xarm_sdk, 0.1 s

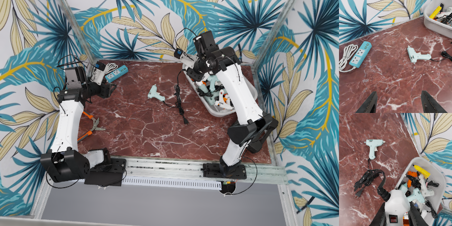R 361 -98 349, 52 30 -80, 82 -44 36, 29. L 326 282 273, 73 -36 -59, -44 -90 1, 57. Camera -188 -31 951, 48 2 -88, 5 -100 0
right.set_servo_cartesian([360.6, -98.4, 349.4, 155.6, -28.4, 74.0])
right.set_gripper_position(262)
left.set_servo_cartesian([326.2, 281.7, 273.2, 179.2, -54.1, -25.3])
left.set_gripper_position(528)

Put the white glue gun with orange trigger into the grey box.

right.set_servo_cartesian([388.3, -168.6, 369.7, 148.1, -29.3, 72.0])
right.set_gripper_position(0)
left.set_servo_cartesian([326.4, 282.0, 273.2, 179.3, -54.1, -25.4])
left.set_gripper_position(532)
